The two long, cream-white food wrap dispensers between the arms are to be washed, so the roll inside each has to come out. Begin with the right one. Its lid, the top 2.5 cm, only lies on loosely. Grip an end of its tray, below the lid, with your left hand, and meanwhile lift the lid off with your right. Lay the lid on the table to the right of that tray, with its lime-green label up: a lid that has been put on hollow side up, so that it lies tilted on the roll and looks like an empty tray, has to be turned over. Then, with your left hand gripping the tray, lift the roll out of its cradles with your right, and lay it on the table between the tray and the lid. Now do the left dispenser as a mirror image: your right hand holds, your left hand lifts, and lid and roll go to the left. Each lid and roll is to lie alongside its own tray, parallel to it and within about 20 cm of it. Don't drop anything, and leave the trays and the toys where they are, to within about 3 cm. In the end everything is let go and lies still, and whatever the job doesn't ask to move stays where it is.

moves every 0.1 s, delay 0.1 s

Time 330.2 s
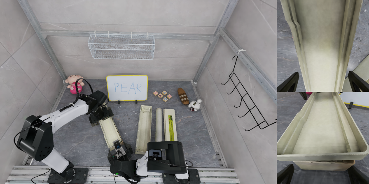C550 R471711319456541580588500548092 L453699351516599507588483544093

R498505506 L504505505
L504496506
L504495506
L503496504
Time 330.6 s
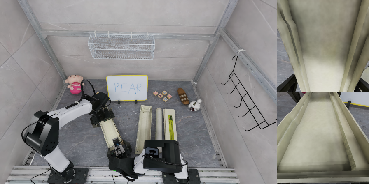C550 R471712321458542581589499546092 L453701351514599505588485545093

L502497503
R499500499500500500478 L501500501500500500462
R499500499500500500478 L500501499499500500462
R500501499500500499488 L500502499499500500478
